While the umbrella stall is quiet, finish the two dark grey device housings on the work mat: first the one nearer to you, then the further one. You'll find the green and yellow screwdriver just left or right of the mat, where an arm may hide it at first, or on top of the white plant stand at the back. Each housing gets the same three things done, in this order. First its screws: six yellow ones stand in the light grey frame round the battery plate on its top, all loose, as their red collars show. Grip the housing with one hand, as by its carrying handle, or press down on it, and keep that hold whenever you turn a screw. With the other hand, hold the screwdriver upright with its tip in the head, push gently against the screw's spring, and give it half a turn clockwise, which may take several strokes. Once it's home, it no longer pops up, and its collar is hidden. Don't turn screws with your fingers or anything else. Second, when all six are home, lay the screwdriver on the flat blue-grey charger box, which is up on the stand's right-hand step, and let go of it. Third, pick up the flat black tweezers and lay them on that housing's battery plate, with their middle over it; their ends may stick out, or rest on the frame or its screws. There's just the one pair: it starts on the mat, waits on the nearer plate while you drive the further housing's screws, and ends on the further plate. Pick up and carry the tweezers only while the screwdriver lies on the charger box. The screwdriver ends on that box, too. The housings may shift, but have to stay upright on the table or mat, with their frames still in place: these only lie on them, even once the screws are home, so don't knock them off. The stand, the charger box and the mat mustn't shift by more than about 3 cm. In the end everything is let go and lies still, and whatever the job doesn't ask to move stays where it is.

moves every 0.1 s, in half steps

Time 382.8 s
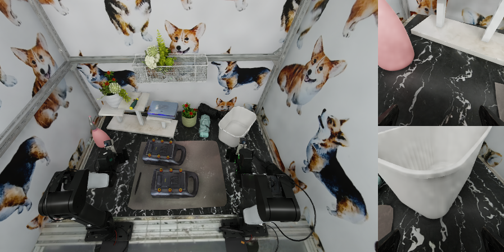C550 R569701376515538591599498485092 L396704376476542588596496528091

L518466530499512503484
L538434559499522503484
L552398584499530504477
L565382590501536504486
L568396581496536506481
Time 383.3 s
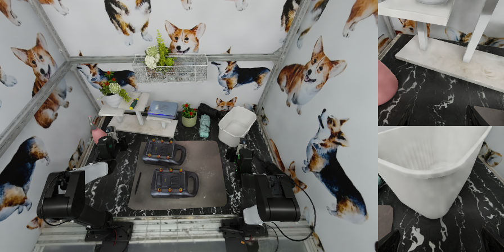C550 R569701376515538591599498485092 L402688390487538592599497516060

L570414574489534506488
L568420575487532506487
L565428578485532507493
L557430578485528507500
L554430577485528507500
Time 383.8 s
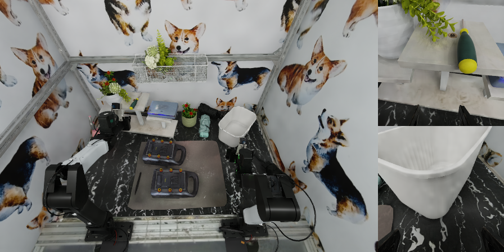C550 R569701376515538591599498485092 L413665409502538593600499498044

L554424575487526506500
L555420573489528506500
L541456543489520504500
L528494514489514504500
L517526493486508502500
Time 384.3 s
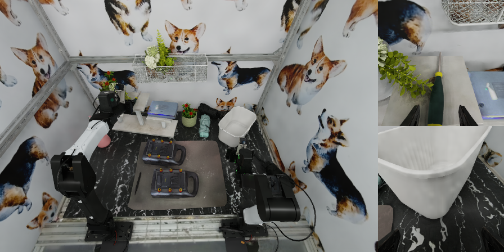C550 R569701376515538591599498485092 L419651421512539591599501487044

L511526494489506504500
L510516499494506502500
L509510501497504503500
L509506503
L508500504
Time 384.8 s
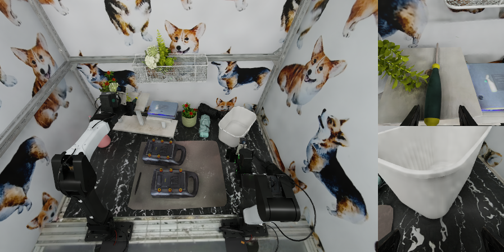C550 R569701376515538591599498485092 L421654420513543589599501485044

L503496503
L499492503
L497490503
L496490501
L496494501
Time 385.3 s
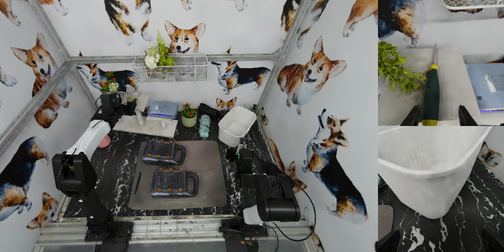C550 R569701376515538591599498485092 L421654420514543589599501484044

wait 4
L494500500
L489502497502500499500
L486504496
L488506495
L486512494504502499500
L483514493
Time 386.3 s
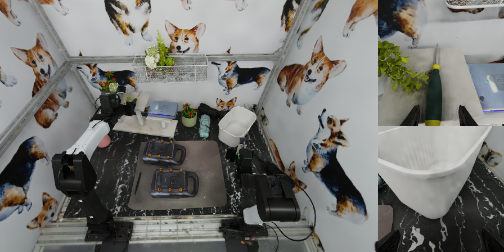C550 R569701376515538591599498485092 L420655420514543589599501484044

L483512493
L487502498
L493500504506502498500
L496504508
L497512509
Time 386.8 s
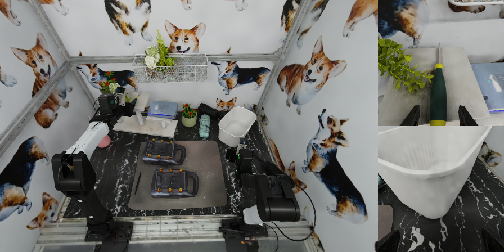C550 R569701376515538591599498485092 L419656421515541590599501483044

L496518514
L497524516
L495518512
L497510511
L498504513500500500500
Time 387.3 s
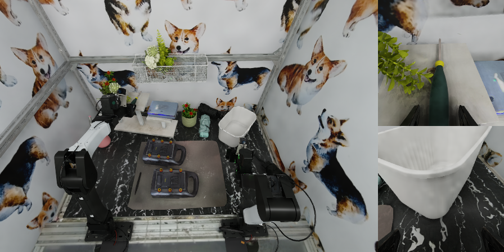C550 R569701376515538591599498485092 L419659423515542589598501483044

L499504517
L499510517
L499518511497502499500
L500520506496502499500
L499520504
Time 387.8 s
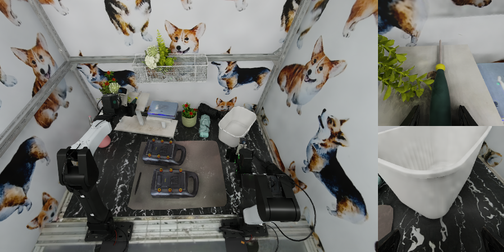C550 R569701376515538591599498485092 L419660425516542589598501482044

L499524503494500500500
L499530503494500500500
L498530501494500500500
L498530501494500500500
L499530498491500499500
L499530498491500499460
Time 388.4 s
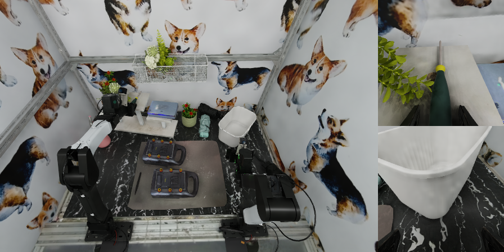C550 R569701376515538591599498485092 L419660425516542590598501482034

L499530498491500499460
L499530498491500499477
L499530498491500499482
L499530498491500499482
L499528498491500499482
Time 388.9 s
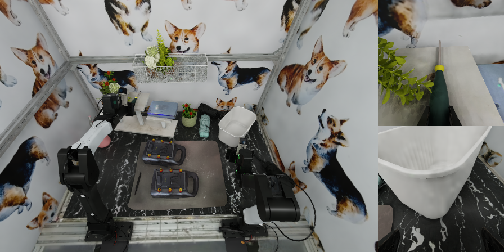C550 R569701376515538591599498485092 L419660426516541590598501482019

L500500500500500500490
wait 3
R499494496497500509493 L512478484503500497490
R496488493494500521493 L526456469507500496490
R493480490491500530495 L535436453511498494490
R492478496495500525500 L531436454511498494490
